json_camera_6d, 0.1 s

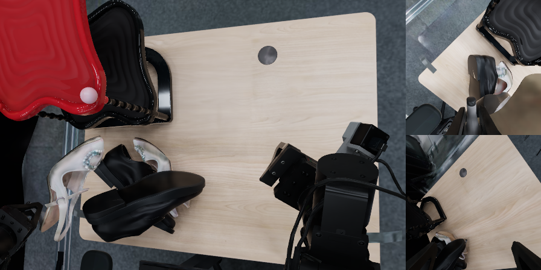R 160 44 536, 8 -45 89, 85 49 17, 92. L -352 158 725, 20 -33 92, 61 -70 -38, 18. Camera 867, -34 -9 -94
{"right": {"position": [0.160, 0.044, 0.536], "rotation": [0.515, -0.747, -0.421, 0.854, 0.493, 0.169], "gripper": 0.092}, "left": {"position": [-0.352, 0.158, 0.725], "rotation": [-0.767, -0.638, -0.061, 0.610, -0.697, -0.377], "gripper": 0.018}}

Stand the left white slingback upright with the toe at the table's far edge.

{"right": {"position": [0.152, 0.043, 0.552], "rotation": [0.534, -0.752, -0.385, 0.844, 0.499, 0.196], "gripper": 0.092}, "left": {"position": [-0.335, 0.166, 0.683], "rotation": [-0.830, -0.508, -0.229, 0.555, -0.715, -0.424], "gripper": 0.000}}
